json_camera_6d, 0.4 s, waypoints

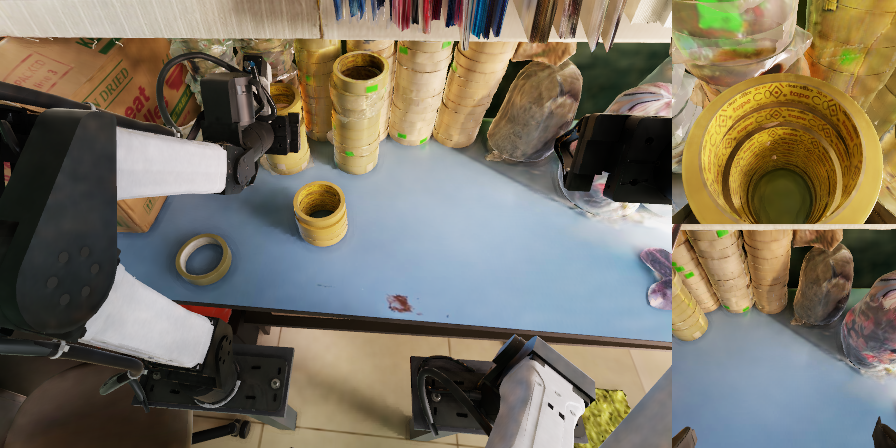R 272 -76 338, 9 -37 92, 100 5 -7, 92. L -116 -188 638, 15 -49 86, 99 10 -12, 82. Camera 552, -4 -56 -83
{"right": {"position": [0.272, -0.076, 0.338], "rotation": [0.017, -0.926, -0.377, 0.996, 0.048, -0.074], "gripper": 0.092}, "left": {"position": [-0.116, -0.188, 0.638], "rotation": [0.026, -0.865, -0.500, 0.988, 0.097, -0.117], "gripper": 0.082}}

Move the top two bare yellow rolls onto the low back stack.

{"right": {"position": [0.272, -0.076, 0.338], "rotation": [0.017, -0.926, -0.377, 0.996, 0.048, -0.074], "gripper": 0.092}, "left": {"position": [-0.114, -0.185, 0.644], "rotation": [0.026, -0.876, -0.482, 0.988, 0.095, -0.120], "gripper": 0.072}}
